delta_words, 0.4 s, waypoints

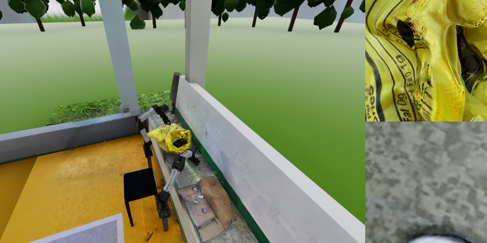R 136 1443 1336, 25 92 29, 69 4 -72, 84. L -157 1108 1627, 47 87 16, 31 1 -95, 95. Camera 1433, 0 56 83, 100 0 0

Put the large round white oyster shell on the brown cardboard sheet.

R down 17 near 8 tipleft 1 close 4 L right 0 open 1
